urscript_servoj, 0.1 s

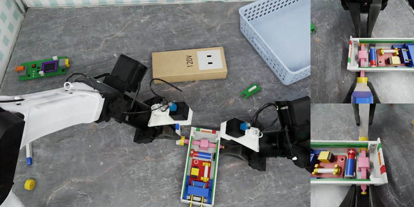R joints 20 98 27 16 -48 -47, 244 -88 27, 12 83 -55, 99 -13 2, 20. L joints -29 103 56 -21 43 62, 264 32 67, -9 -73 -68, -99 13 -2, 16. Camera -1 5 713, 47 11 -88, 6 -99 -9
servoj([0.3422, 1.7096, 0.4796, 0.2764, -0.8434, -0.8288]) # right
rq_move(198) # right
servoj([-0.5080, 1.8017, 0.9756, -0.3732, 0.7491, 1.0866]) # left
rq_move(211) # left

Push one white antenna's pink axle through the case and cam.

servoj([0.3424, 1.7105, 0.4780, 0.2832, -0.8537, -0.8306]) # right
rq_move(194) # right
servoj([-0.5385, 1.8141, 0.9852, -0.3284, 0.7933, 1.0515]) # left
rq_move(229) # left
